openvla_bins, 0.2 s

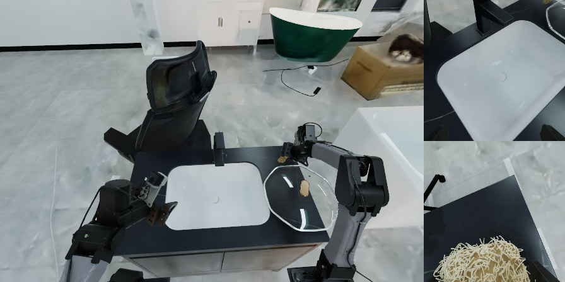R 378 64 963, -3 15 99, 94 34 -2, 69. L -153 183 635, 49 -10 87, 80 44 -40, 82. Camera 808, 0 -66 -75

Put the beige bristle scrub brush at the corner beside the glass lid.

130 137 140 127 127 128 178 128 128 128 128 128 128 230
